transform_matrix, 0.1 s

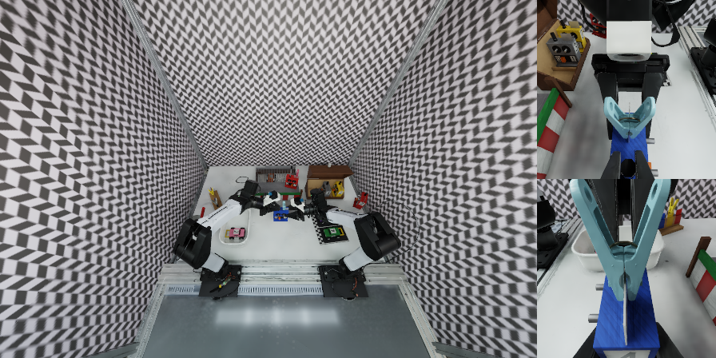R 269 -33 142, 0 96 -27, 100 0 0, 34. L 269 19 191, 1 -90 -44, -100 -1 1, 10. Camera -112 59 896, 63 1 -77, 0 -100 -1
right matrix: 0.005 1.000 0.002 0.269 0.274 -0.003 0.962 -0.033 0.962 -0.004 -0.274 0.142; gripper: 0.034
left matrix: 0.009 -1.000 0.005 0.269 -0.435 -0.008 -0.900 0.019 0.900 0.006 -0.435 0.191; gripper: 0.010

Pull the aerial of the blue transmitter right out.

right matrix: 0.013 1.000 -0.005 0.267 0.284 0.001 0.959 -0.033 0.959 -0.014 -0.284 0.124; gripper: 0.000
left matrix: 0.013 -1.000 0.006 0.268 -0.425 -0.011 -0.905 0.019 0.905 0.009 -0.425 0.206; gripper: 0.000
